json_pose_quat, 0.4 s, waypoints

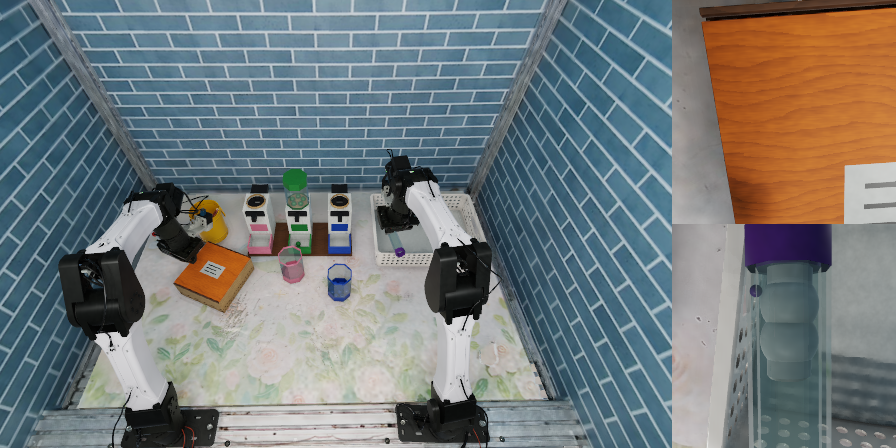R 459 -228 139, 23 5 -97, 14 -99 -2, 25. L 393 334 95, 6 -5 -100, -44 -90 2, 0. Camera -120 -62 867, 64 -1 -77, -1 -100 0
{"right": {"position": [0.459, -0.228, 0.139], "rotation": [0.018, -0.991, -0.070, -0.117], "gripper": 0.025}, "left": {"position": [0.393, 0.334, 0.095], "rotation": [0.017, 0.973, -0.228, 0.035], "gripper": 0.000}}

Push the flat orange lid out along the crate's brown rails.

{"right": {"position": [0.516, -0.254, 0.132], "rotation": [0.019, -0.987, -0.081, -0.139], "gripper": 0.009}, "left": {"position": [0.389, 0.338, 0.095], "rotation": [0.004, 0.976, -0.213, 0.048]}}
